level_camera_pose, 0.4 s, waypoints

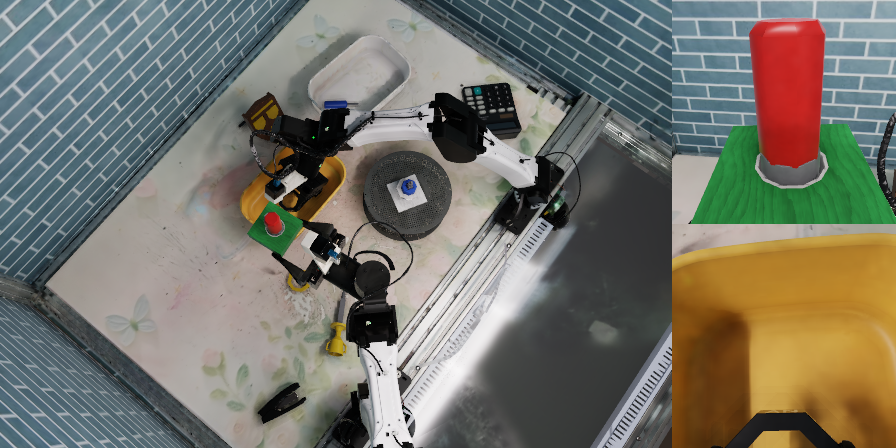R -102 1361 441, -41 76 -50, -74 5 67, 49. L -81 1100 282, -85 0 53, 53 -2 84, 72. Camera 1417, 0 96 27, 100 0 0
R474840360459576450426505567049 L480775320415500553553498584072

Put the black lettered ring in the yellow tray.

R472844361455576453427500569006 L480775320415500553553498585031
